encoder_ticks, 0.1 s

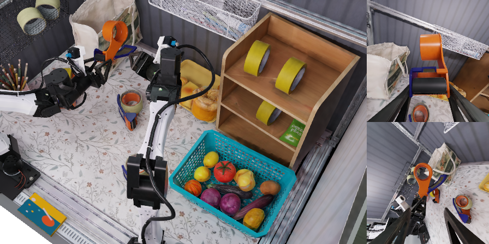R joints 25 101 101 -20 -43 39, 410 11 358, 34 91 -25, 49 -40 -78, 62. L joints -34 75 41 37 -33 -16, 387 157 293, 100 0 6, -2 -96 29, 61. Camera -249 -593 1248, 49 33 -81, 55 -83 -1
2330,3201,3195,1818,1562,2491,62,1664,2904,2516,2473,1673,1869,61

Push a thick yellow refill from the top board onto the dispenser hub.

2293,3156,3156,1779,1633,2431,63,1655,2919,2507,2497,1669,1944,19
